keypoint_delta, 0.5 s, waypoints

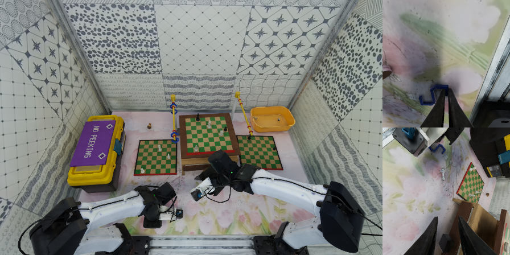R 42 750 314, -60 78 20, -48 -55 68, 35. L -141 865 201, 1 100 1, -1 1 -100, 4. Camera 879, 1 78 63, 100 -1 0

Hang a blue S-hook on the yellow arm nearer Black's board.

R476516509440449459447442422 L492431515561482452567489441
